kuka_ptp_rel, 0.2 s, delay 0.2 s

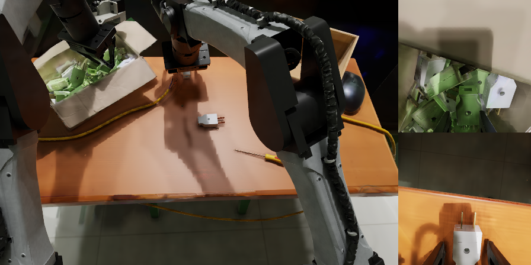R joints 28 142 120 -51 7 20, 495 9 19, 33 2 -94, 12 -99 1, 47. L joints -2 138 130 -82 8 26, 465 190 82, 0 -13 -99, -47 -87 12, 32. Camera 28 3 564, 46 -3 -89, -4 -100 1

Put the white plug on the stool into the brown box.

R: GRIP(46.3)
L: PTP_REL {A1 -0.09, A2 -0.02, A3 -0.18, A4 0.17, A5 0.00, A6 -0.09}
L: GRIP(33.1)
